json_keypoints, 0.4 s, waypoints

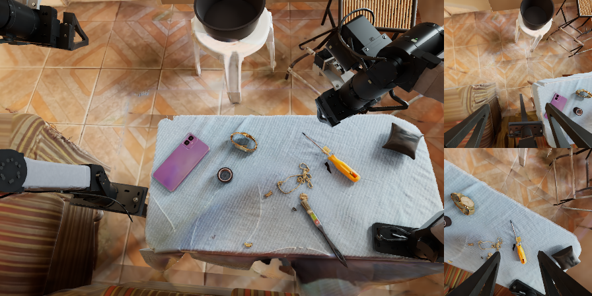R 248 -158 159, 17 13 -98, 59 -81 -1, 61. L 276 436 305, 47 -3 -88, -4 -100 1, 92. Camera -84 -1 715, 35 14 -93, 16 -98 -9
{"right": {"points": [227.3, -174.2, 276.0, 224.2, -125.4, 159.2, 271.8, -190.7, 158.6]}, "left": {"points": [219.7, 439.2, 410.5, 273.8, 380.0, 305.0, 278.2, 492.0, 304.0]}}

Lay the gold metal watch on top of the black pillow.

{"right": {"points": [229.9, -44.5, 230.5, 217.5, -5.5, 112.2, 270.9, -53.2, 112.5]}}
